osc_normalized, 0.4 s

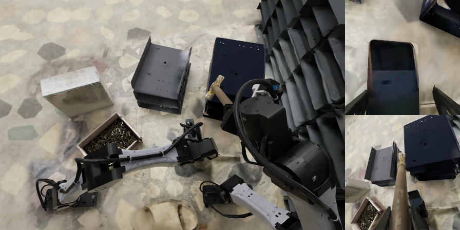R 201 -250 390, 78 8 -62, -22 -90 -39, 24. L 209 -189 38, 50 -25 -83, -3 -96 27, 91. Camera -27 -81 875, 40 -2 -91, -2 -100 1

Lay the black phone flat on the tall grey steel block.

[0.000, 0.000, 0.000, 0.000, 0.000, 0.000, 1.00, 0.003, -0.001, -0.062, -0.006, 0.006, 0.000, -0.99]
